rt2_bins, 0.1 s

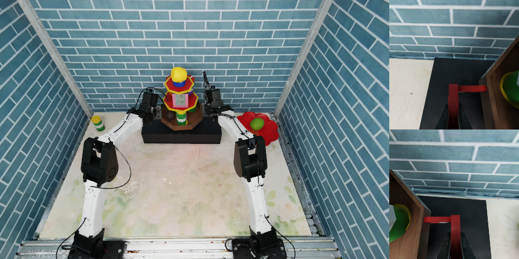R 630 -151 164, 78 7 -63, 8 -100 -1, 10. L 605 148 166, 77 7 -63, 8 -100 -1, 10. Camera -120 -52 890, 64 -2 -77, -1 -100 1

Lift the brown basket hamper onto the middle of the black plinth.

0 128 128 128 128 128 128 255 128 128 128 128 127 129 255
